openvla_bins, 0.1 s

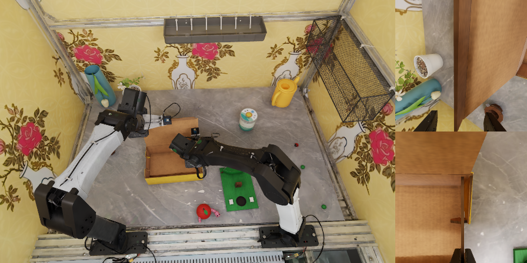R 6 110 939, 4 12 99, 99 -12 -2, 2. L -207 -34 848, -4 -5 100, 7 100 5, 43. Camera 919, -2 -55 -84

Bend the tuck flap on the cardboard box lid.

128 128 128 128 128 128 0 128 128 128 128 128 128 128
